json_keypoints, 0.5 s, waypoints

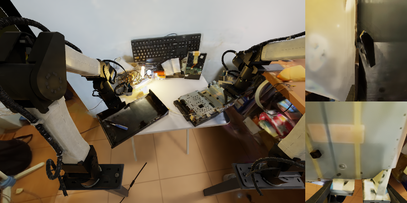R 328 -309 54, -5 -1 -100, 43 -90 -1, 69. L 311 284 22, 6 -10 -99, -82 -57 1, 3. Camera -90 91 529, 65 1 -76, 0 -100 -1
{"right": {"points": [333.6, -307.7, 173.8, 308.8, -268.5, 54.6, 346.7, -348.5, 53.3]}, "left": {"points": [303.3, 296.7, 141.5, 301.2, 277.8, 22.5, 319.9, 290.7, 22.3]}}

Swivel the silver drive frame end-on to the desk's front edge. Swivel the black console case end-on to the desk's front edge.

{"right": {"points": [405.4, -297.2, 181.7, 373.9, -269.7, 62.0, 434.8, -325.0, 61.5]}, "left": {"points": [287.7, 267.0, 145.4, 294.3, 250.0, 26.4, 306.6, 265.8, 26.5]}}
